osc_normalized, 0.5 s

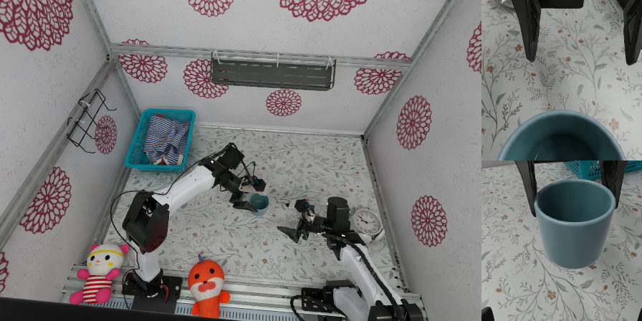R 233 -136 153, 32 87 -36, 94 -35 -1, 92. L 278 -38 169, -21 -77 -60, -96 28 -3, 72. Camera -112 -1 972, 57 4 -82, 8 -100 1

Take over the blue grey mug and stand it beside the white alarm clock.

[0.000, 0.000, 0.000, 0.000, 0.000, 0.000, -1.00, -0.007, -0.067, -0.004, -0.004, 0.006, -0.043, -0.34]
